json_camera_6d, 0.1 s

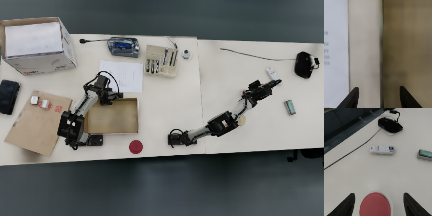R 634 -134 1259, 63 -40 66, 57 82 -4, 72. L -328 -60 1276, 20 15 97, 3 99 -16, 61. Camera 1331, 14 -15 -98
{"right": {"position": [0.634, -0.134, 1.259], "rotation": [0.528, -0.406, -0.746, 0.568, 0.821, -0.045], "gripper": 0.072}, "left": {"position": [-0.328, -0.060, 1.276], "rotation": [0.980, -0.057, -0.192, 0.027, 0.988, -0.155], "gripper": 0.061}}

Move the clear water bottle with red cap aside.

{"right": {"position": [0.633, -0.136, 1.259], "rotation": [0.525, -0.407, -0.747, 0.579, 0.815, -0.037], "gripper": 0.072}, "left": {"position": [-0.328, -0.061, 1.277], "rotation": [0.980, -0.057, -0.192, 0.027, 0.988, -0.152], "gripper": 0.060}}
